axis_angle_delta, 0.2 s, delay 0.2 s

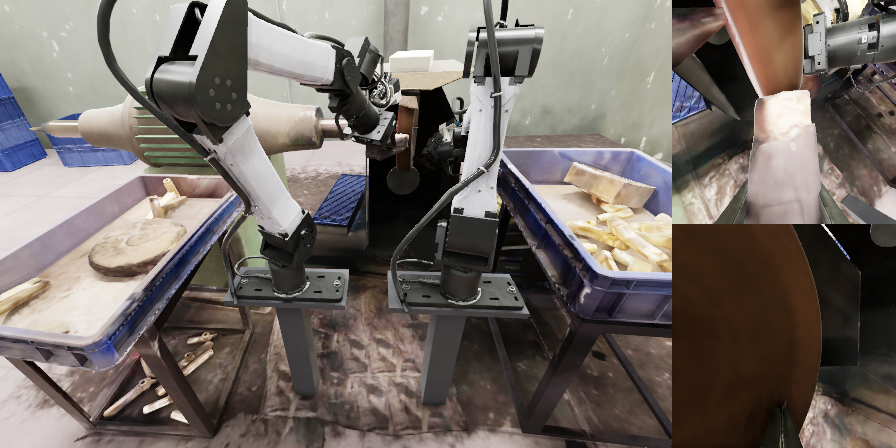R 445 -121 428, 64 68 -37, 21 -61 -76, 0. L 289 -24 521, 55 -42 -72, -60 -80 1, 41. Camera -417 -8 762, 83 13 -54, 11 -99 -6

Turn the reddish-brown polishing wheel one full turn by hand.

right position: 2.1 1.3 0.6; rotation: -0.38 -0.75 0.54 8.5
left position: 0.5 -0.4 1.2; rotation: -0.49 -0.85 -0.19 2.6; gripper: 0.0
